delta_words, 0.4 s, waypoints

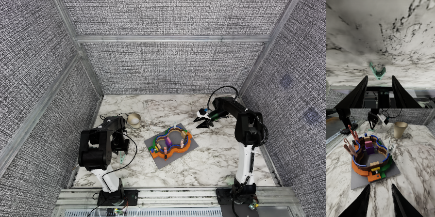R 214 774 515, -83 53 -17, -20 -1 98, 43. L -248 844 353, 0 96 -28, 100 0 0, 49. Camera 880, 0 77 64, 100 0 0

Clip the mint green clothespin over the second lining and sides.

R right 0 tipaway 0 open 1 L left 1 down 24 tipaway 2 cw 2 open 1
